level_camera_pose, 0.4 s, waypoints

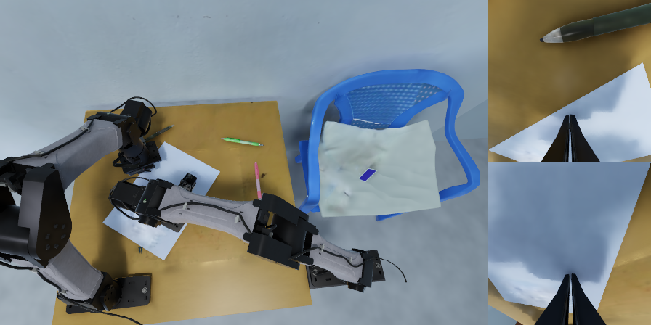R -174 717 112, -11 99 6, 88 12 -47, 5. L -256 717 255, 0 100 -2, 91 1 41, 3. Camera 729, 4 93 36, 100 -5 0
R457679278489599506588512453005 L436679314500600498591501541003

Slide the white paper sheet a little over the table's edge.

R453684273486599504587514453004 L436679314500600499591500541003
